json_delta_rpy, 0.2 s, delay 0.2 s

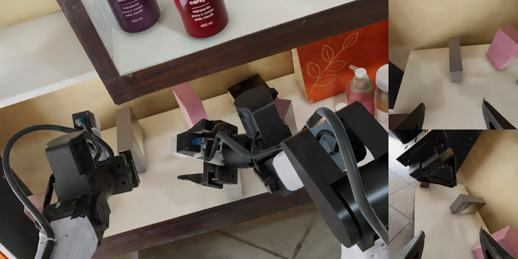R 292 63 146, 34 91 -23, 86 -20 46, 66. L 311 203 154, 83 6 -55, 5 -100 -5, 68. Camera -298 -117 850, 67 16 -73, -6 -96 -27

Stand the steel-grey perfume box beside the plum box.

{"right": {"position": {"x": 1.1, "y": 4.3, "z": 5.0}, "rotation": {"roll": 0.7, "pitch": 0.1, "yaw": 0.3}, "grip": 0.73}, "left": {"position": {"x": 3.9, "y": -3.1, "z": -15.1}, "rotation": {"roll": -0.5, "pitch": -0.2, "yaw": 0.3}, "grip": 0.73}}
